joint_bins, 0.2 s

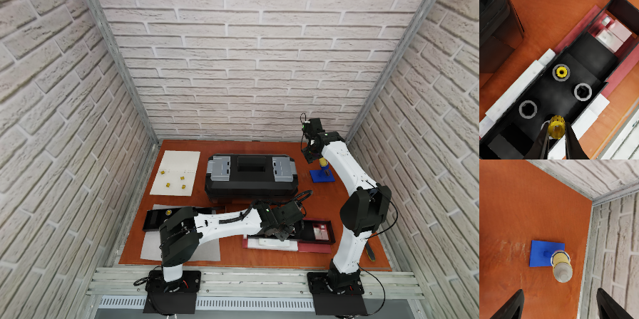R joints 12 111 109 -60 30 -14, 473 -290 222, 49 -40 -77, 17 -83 54, 67. L joints -70 105 82 -39 -10 -19, 178 -108 123, 30 -37 -88, -76 -65 1, 15. Camera -118 60 895, 63 0 -78, 1 -100 1

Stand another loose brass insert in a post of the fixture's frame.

128 128 128 128 128 128 181 125 141 143 126 130 131 24
